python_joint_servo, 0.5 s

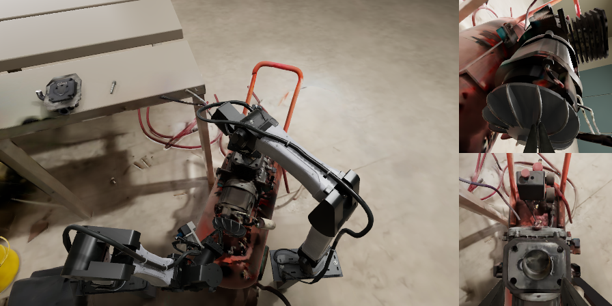R joints 41 97 101 -76 27 58, 324 -133 697, 50 -17 -85, -35 -93 -3, 52. L joints -97 103 29 36 -63 -102, 112 -26 518, 85 -45 -27, 4 -47 88, 0. Camera -150 -43 1363, 56 -4 -83, -6 -100 0
right.servo_j([0.711, 1.695, 1.755, -1.331, 0.480, 1.008])
right.gripper.move(0.052)
left.servo_j([-1.684, 1.799, 0.498, 0.623, -1.100, -1.784])
left.gripper.move(0.000)

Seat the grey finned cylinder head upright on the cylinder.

right.gripper.move(0.051)
left.servo_j([-1.841, 1.582, 0.433, 0.331, -1.182, -1.837])
left.gripper.move(0.040)
